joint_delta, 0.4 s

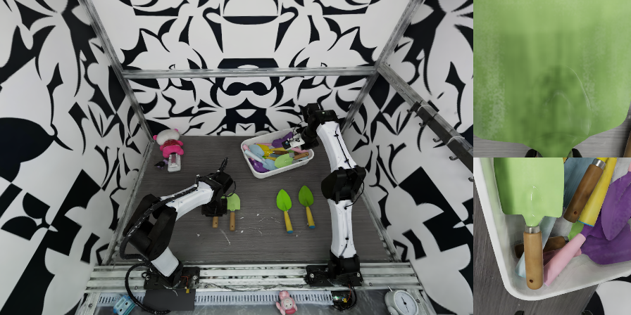R joints 7 138 150 -84 2 -102, 520 -252 177, 32 0 -95, 90 31 31, 38. L joints -34 94 59 -52 -1 -34, 237 151 43, 4 1 -100, 0 -100 -1, 22. Camera -120 64 884, 63 -1 -78, -1 -100 0

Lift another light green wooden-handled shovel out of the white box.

R502524511469498508501 L500500500495500500478
